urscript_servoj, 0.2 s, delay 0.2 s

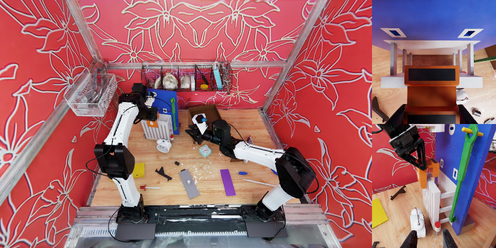R joints 40 92 56 26 -20 -4, 344 49 256, 51 85 -16, 86 -51 0, 29. L joints -5 105 112 -70 4 6, 430 260 259, 45 -10 -89, -20 -98 1, 54. Camera -153 63 862, 66 0 -75, -1 -100 -1
servoj([0.6929, 1.6021, 0.9777, 0.4584, -0.3565, -0.0637]) # right
rq_move(175) # right
servoj([-0.0809, 1.8333, 1.9531, -1.2205, 0.0654, 0.1117]) # left
rq_move(108) # left

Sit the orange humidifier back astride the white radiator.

rq_move(173) # right
servoj([-0.0798, 1.7942, 1.7691, -1.0371, 0.0695, 0.1104]) # left
rq_move(218) # left
